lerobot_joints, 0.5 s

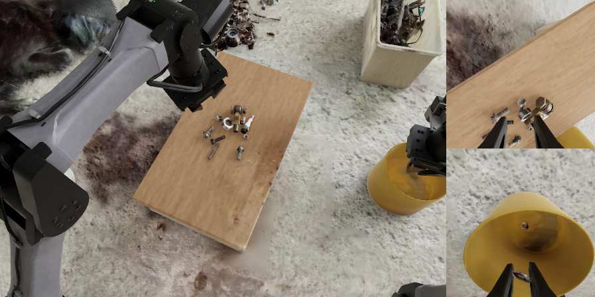R joints -14 90 70 -68 0 5, 270 -373 118, 2 0 -100, -33 -94 -1, 19. L joints -35 124 127 -78 1 -72, 388 38 184, 20 -16 -97, 58 -78 25, 31. Camera 2 -3 723, 46 1 -89, 0 -100 -1
{"right_j1.pos": -14.0, "right_j2.pos": 90.1, "right_j3.pos": 69.6, "right_j4.pos": -67.8, "right_j5.pos": 0.2, "right_j6.pos": 5.5, "right_grip.pos": 20, "left_j1.pos": -35.0, "left_j2.pos": 124.0, "left_j3.pos": 127.2, "left_j4.pos": -77.7, "left_j5.pos": 1.2, "left_j6.pos": -72.5, "left_grip.pos": 33}

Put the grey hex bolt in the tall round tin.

{"right_j1.pos": -14.7, "right_j2.pos": 88.3, "right_j3.pos": 64.5, "right_j4.pos": -60.4, "right_j5.pos": 0.6, "right_j6.pos": 1.2, "right_grip.pos": 15, "left_j1.pos": -36.6, "left_j2.pos": 128.4, "left_j3.pos": 132.0, "left_j4.pos": -82.1, "left_j5.pos": 0.7, "left_j6.pos": -76.5, "left_grip.pos": 34}
